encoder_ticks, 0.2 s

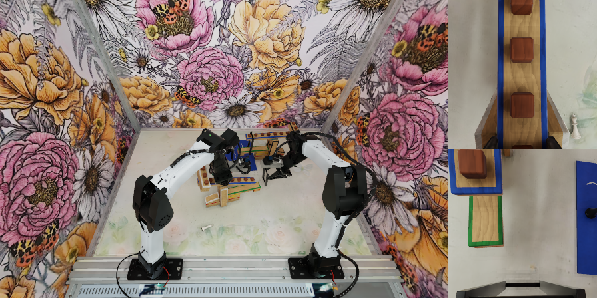R joints 6 111 89 -65 -40 -96, 359 -158 112, -5 63 -77, 98 18 9, 47. L joints -39 110 108 -81 7 36, 286 43 176, 2 -19 -98, -97 -24 3, 31. Camera -124 54 866, 64 -1 -77, -1 -100 1
2119,3316,3057,1303,1598,958,47,1601,3298,3276,1130,2131,2460,31

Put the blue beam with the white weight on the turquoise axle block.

2122,3326,3053,1223,1536,918,1,1598,3301,3281,1131,2120,2448,0
